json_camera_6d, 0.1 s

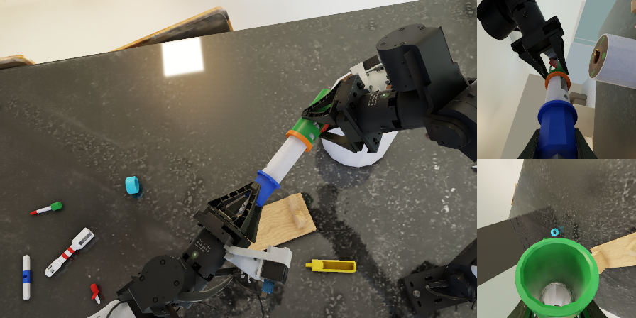R 121 -57 640, -70 7 71, 60 60 53, 40. L 26 51 620, 63 -76 17, 29 43 86, 30. Camera 844, -8 -38 -92
{"right": {"position": [0.121, -0.057, 0.640], "rotation": [0.394, -0.795, 0.462, 0.598, 0.603, 0.528], "gripper": 0.040}, "left": {"position": [0.026, 0.051, 0.620], "rotation": [0.723, 0.490, -0.487, 0.288, 0.427, 0.857], "gripper": 0.030}}

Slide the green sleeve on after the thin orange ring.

{"right": {"position": [0.118, -0.054, 0.641], "rotation": [0.414, -0.792, 0.449, 0.598, 0.609, 0.521], "gripper": 0.000}, "left": {"position": [0.026, 0.051, 0.620], "rotation": [0.723, 0.490, -0.487, 0.287, 0.428, 0.857], "gripper": 0.000}}
